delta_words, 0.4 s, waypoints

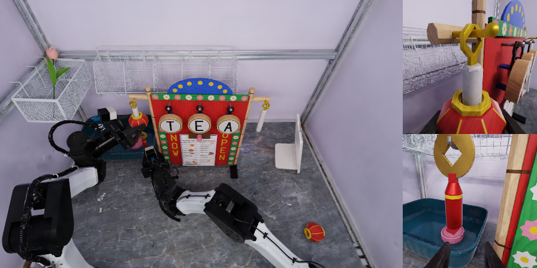R -190 675 506, -38 -12 92, 92 -3 38, 35. L -210 516 514, 76 -18 62, 63 0 -78, 60. Camera 817, 1 75 67, 100 -2 0

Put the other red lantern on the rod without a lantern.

R right 29 up 35 near 34 tipaway 2 tipleft 3 open 1 L right 0 close 14
